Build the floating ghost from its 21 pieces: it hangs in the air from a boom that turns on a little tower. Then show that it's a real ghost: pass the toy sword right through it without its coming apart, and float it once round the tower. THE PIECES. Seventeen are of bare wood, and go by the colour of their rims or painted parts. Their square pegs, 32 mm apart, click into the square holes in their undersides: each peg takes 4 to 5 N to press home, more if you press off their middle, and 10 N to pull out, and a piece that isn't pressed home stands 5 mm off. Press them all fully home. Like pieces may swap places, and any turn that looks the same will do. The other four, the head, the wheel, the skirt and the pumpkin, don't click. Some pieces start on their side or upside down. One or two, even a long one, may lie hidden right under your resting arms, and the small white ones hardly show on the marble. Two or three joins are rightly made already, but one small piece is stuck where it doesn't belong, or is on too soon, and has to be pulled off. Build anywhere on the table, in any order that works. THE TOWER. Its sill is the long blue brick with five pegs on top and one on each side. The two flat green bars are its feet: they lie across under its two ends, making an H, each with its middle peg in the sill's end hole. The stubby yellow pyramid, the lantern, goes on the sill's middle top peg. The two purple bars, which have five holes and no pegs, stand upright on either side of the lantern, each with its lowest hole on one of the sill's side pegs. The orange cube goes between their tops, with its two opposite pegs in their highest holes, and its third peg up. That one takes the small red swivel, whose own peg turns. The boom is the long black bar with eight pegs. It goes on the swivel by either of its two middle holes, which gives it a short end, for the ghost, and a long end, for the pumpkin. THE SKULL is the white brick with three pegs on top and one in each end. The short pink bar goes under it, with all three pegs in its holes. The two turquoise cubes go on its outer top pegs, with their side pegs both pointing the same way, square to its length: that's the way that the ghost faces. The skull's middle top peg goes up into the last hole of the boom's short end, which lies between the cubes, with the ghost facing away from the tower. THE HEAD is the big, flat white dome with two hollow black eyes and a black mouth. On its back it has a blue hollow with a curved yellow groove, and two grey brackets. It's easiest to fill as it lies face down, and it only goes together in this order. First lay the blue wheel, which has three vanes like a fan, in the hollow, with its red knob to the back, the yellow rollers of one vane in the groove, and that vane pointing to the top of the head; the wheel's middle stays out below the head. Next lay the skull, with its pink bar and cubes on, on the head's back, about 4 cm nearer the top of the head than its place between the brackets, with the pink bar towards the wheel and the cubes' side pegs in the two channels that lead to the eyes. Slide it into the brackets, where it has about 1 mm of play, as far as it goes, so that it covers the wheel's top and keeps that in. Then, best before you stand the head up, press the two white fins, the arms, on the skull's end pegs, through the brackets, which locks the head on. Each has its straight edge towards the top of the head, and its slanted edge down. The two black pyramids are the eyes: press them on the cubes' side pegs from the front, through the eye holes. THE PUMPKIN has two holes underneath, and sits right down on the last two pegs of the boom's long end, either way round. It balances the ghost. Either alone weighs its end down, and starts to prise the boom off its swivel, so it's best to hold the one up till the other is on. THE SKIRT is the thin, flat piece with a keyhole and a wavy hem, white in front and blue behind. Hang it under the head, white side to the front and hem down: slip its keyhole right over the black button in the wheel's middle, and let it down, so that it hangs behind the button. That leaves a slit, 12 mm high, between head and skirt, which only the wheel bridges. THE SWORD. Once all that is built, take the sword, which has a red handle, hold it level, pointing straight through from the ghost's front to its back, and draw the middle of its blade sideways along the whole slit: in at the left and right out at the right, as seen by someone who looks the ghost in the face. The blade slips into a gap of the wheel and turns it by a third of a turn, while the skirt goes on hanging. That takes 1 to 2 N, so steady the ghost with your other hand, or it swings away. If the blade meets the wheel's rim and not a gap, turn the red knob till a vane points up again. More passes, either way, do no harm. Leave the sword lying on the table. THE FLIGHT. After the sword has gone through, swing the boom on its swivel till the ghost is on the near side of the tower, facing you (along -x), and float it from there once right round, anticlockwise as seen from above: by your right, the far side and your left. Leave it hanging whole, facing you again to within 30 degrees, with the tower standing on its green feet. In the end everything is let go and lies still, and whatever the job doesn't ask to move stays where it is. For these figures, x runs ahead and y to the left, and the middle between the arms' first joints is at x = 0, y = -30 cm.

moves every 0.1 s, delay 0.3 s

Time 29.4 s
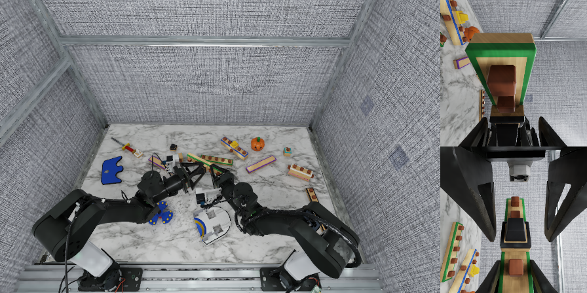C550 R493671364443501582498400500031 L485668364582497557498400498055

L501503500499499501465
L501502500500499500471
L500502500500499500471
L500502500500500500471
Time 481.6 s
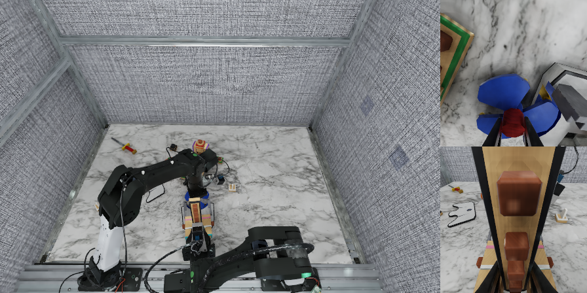C550 R482694317488523597599501512031 L478710355501600500532499405024

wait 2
R500504500501500498490
R500508500501500497490
R500508500500500497490
R501508500500500497490
R501506501
R501508501500500497490
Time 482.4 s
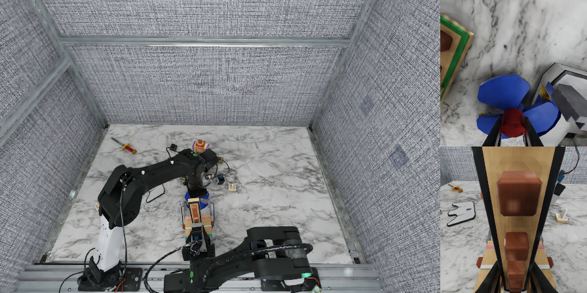C550 R482694317488523597599500512031 L478710355501600500532499405024

R501510501500500496490
R501513500500500496490
R501514500501500496490
R501511500500500496490
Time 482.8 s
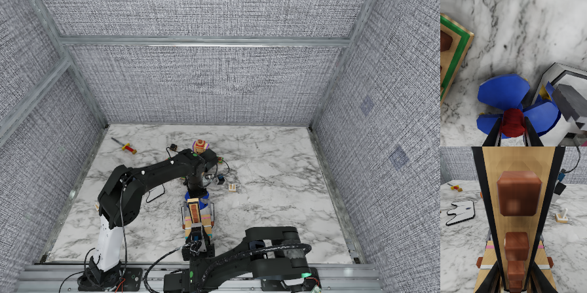C550 R481695317488523597599499512031 L478710355501600500532499405024

R501508500
R502505500
R501505500
R501506500
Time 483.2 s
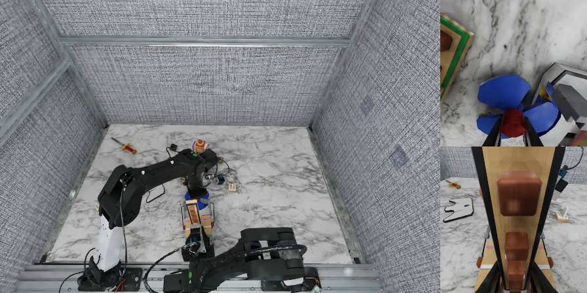C550 R481697317489523597599497512031 L478710355501600500532499405024

R501506500
R501505500
R501505500
R502506500
R501505500
R501505500
R501506500
R501506500
R501505500
R501505500
R501505500
R501506500
R501506500
R501505500
R501505500
R501505500
R501505500
R501505500
R501505500
R501505500
R501505499
R501505499
R501505499
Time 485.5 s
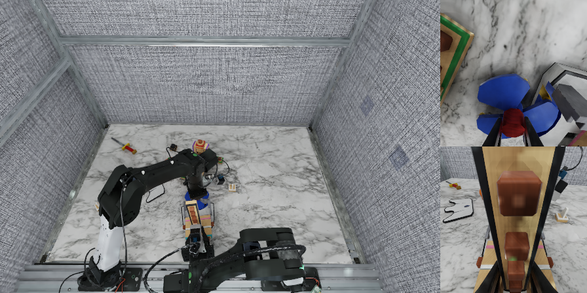C550 R481697318489522597599497512031 L478710355501600500532499405024

R501505499
R501505499
R500502500499500500490
R499499501499501501490
R499499503
R499499504499501502490
R499499503
R499499501
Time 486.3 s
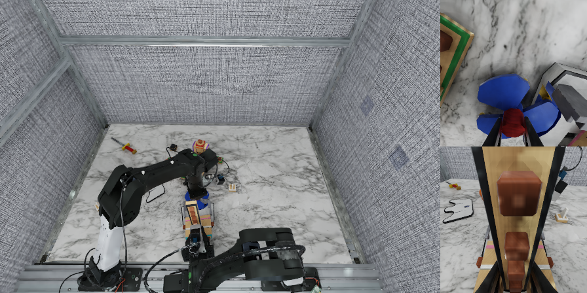C550 R481697318489521597599497512031 L478710355501600500532499405024

hold
hold
hold
hold
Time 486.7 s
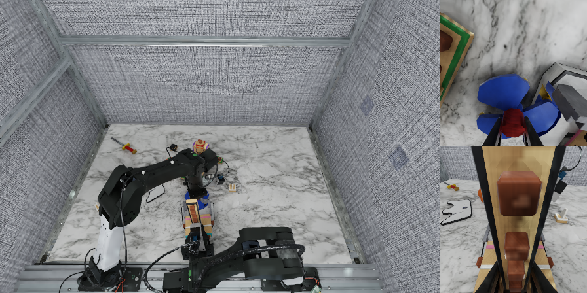C550 R481697319490521597599497511031 L478710355501600500532499405024

hold
hold
hold
R499500500
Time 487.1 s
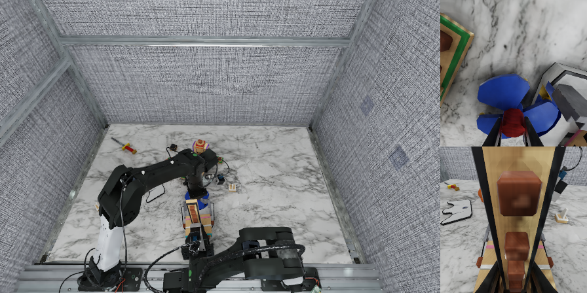C550 R481697319490521597599497511031 L478710355501600500532499405024

R499501500
hold
R498501501
R498501502
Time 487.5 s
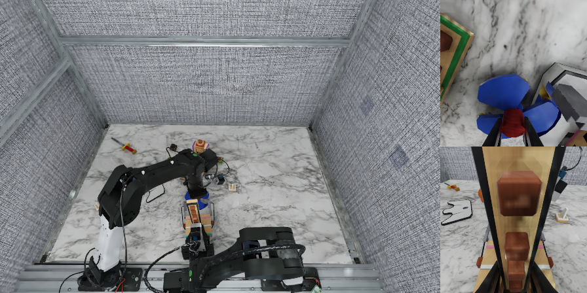C550 R481697319490521597599498511031 L478710355501600500532499405024

R498501504499501500490
R498500505
R498500505499502500490
R498500503
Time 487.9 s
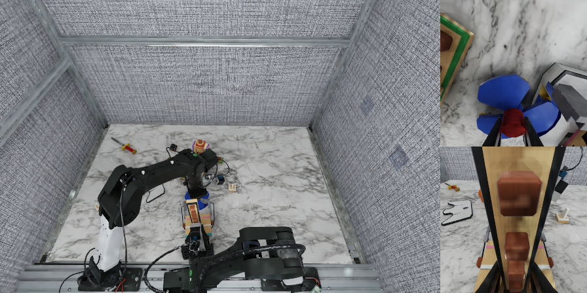C550 R481698319490521597599498511031 L478710355501600500532499405024

R497500501
R497500501
R497500501
R497500501
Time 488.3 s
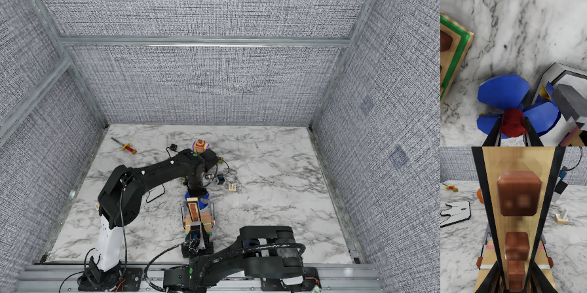C550 R481698320491521597599498510031 L478710355501600500532499405024

R497500501
R497500501
R497500501
R498501500
R498502500
R498502499
R498502499
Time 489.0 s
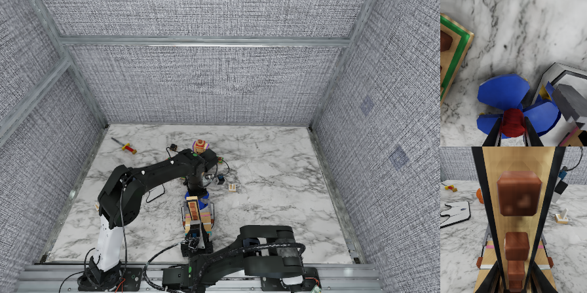C550 R481697321492522597600498509031 L478710355501600500532499405024

R498502499
R498502499
R498502499
R498502499
R498502499
R498501499
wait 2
R500503500499497501490
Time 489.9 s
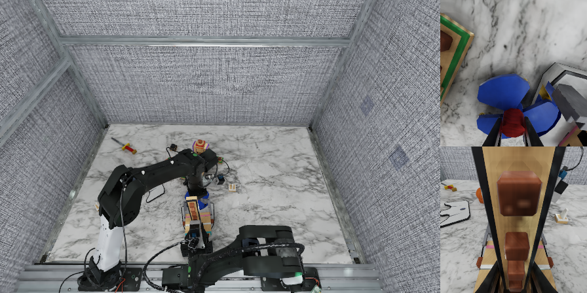C550 R481697321492522597600498509031 L478710355501600500532499405024

R501506501499494501490
R501506504498494501490
R500506506497494500490
R498505509497496498490
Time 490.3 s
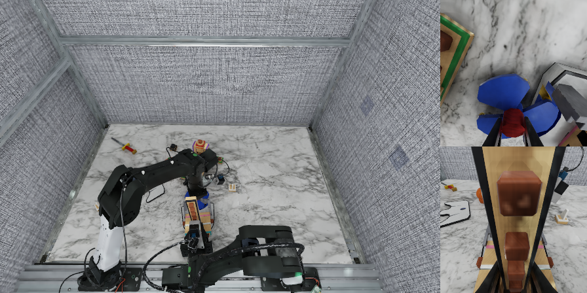C550 R481697321491521597600498510030 L478710355501600500532499405024

R498505510497496498490
R498505507497497498490
R499505506496497499490
R499506507496497499490
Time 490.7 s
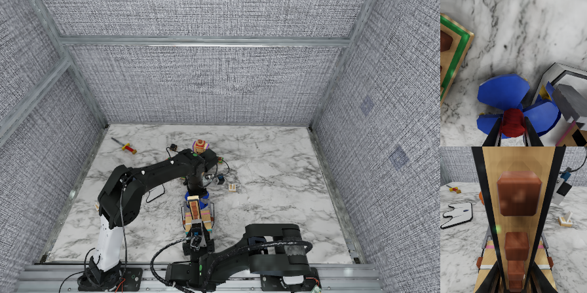C550 R481698323488520597599499513031 L478710355501600500532499405024

R499506506496497499490
R499505508496496499490
R499505509496496499490
R499505507496496499490 L500501498
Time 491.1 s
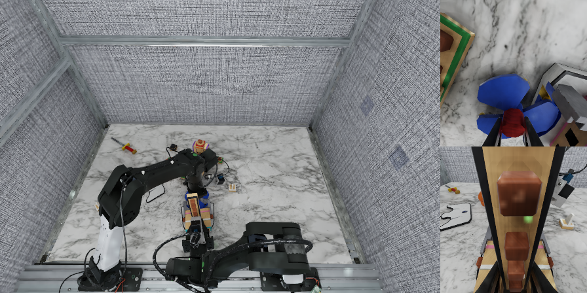C550 R480698325488520597599498513031 L478710355501600500533499405024

R500505503497497499490 L500501498
R500506500497496499490 L500501498
R501506499497497499490
R500506499497497499490
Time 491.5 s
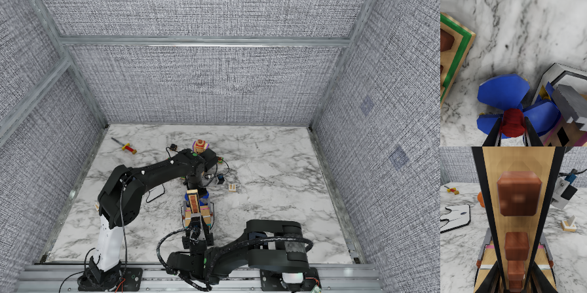C550 R480698327488520597599499513031 L478710355501600500533500405024

R500506499497497499490 L500501498
R500505499497497499490
R501506499497497499490
R500506499497497499490 L500501498
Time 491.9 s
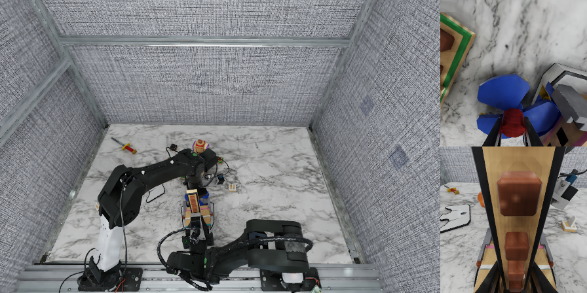C550 R480698327488520597599498513031 L478710355501600500533500405024

R500506499497497499490
R500505499497497499490
R500505499497497499490 L500501498
R501506499497497499490 L500501498
R500506499497497499490
R500505499497497499490 L500501498
R500505499497497499490 L500501498
R500506499497497499490 L500501498
R500505499497497499490 L500501498
R501506499497497499490 L500501498
R500506499497497499490
R500505499497497499490
R500506499497497499490 L500501498
R500506499497497499490
R500505499497497499490 L500501498
R500505499497497499490
R501504501498498499490
R501502502499500499490
R500501504500501500490
R500500505501502500490
R500500508 L500501498
R500500509
R500500509
R500500508 L500501498
R500500506 L500501498
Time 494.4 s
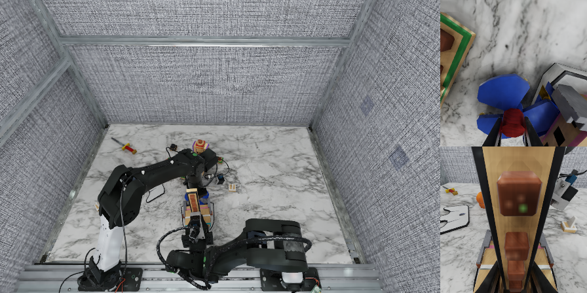C550 R480698329489520597599498511031 L478710355501600500533500405024

R501500504 L500501498
R501500503 L500501498
R501500502 L500501498
R501500502 L500501498
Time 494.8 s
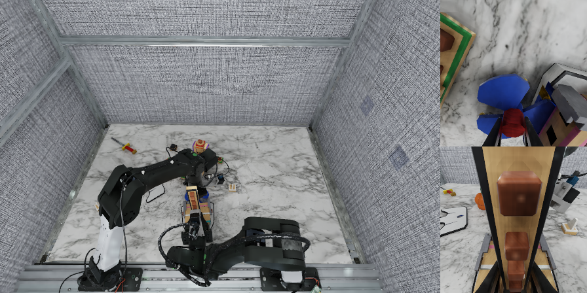C550 R479698331490520598599498511031 L478710355501600500533500405024

R501500502 L500501498
R501500502
R501500502
R501500502 L500501498
R501500502 L500501498
R501500502 L500501498
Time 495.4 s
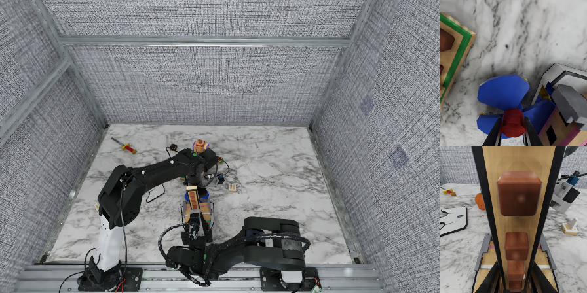C550 R479698331490520598599498511031 L478710355501600500533500405024

R501500502 L500501498
L500501498
L500501498
L501501498
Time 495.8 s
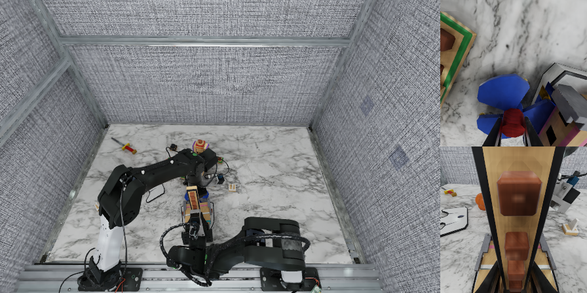C550 R479698331489519598599498511031 L477710355501600500533500406024

R501502501499499499490 L501501498
R500505501499498498490 L501501498
R500505503499497498490 L501501498
R500505504499497498490 L501501498
